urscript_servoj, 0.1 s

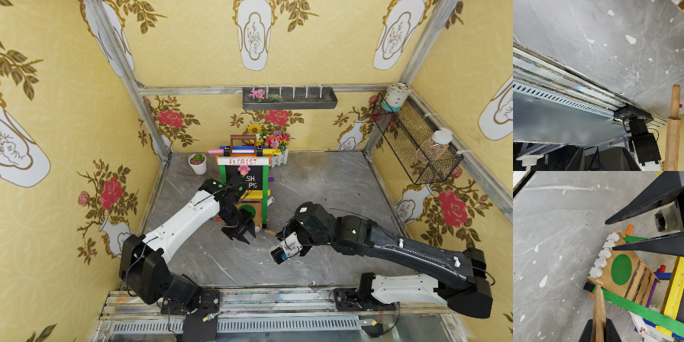R joints 62 67 61 -40 -1 -67, 146 -7 230, 29 63 -72, 66 42 62, 11. L joints -35 84 74 -77 30 -78, 158 94 191, -25 -44 -86, 72 -68 14, 29. Camera -140 64 889, 65 0 -76, -1 -100 -1
servoj([1.0806, 1.1674, 1.0683, -0.6994, -0.0210, -1.1709]) # right
rq_move(227) # right
servoj([-0.6073, 1.4579, 1.2839, -1.3491, 0.5186, -1.3618]) # left
rq_move(176) # left

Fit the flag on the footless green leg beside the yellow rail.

servoj([0.9173, 1.1268, 1.1332, -0.8983, -0.1597, -0.9457]) # right
rq_move(255) # right
servoj([-0.6417, 1.4300, 1.2479, -1.2911, 0.4322, -1.2117]) # left
rq_move(174) # left
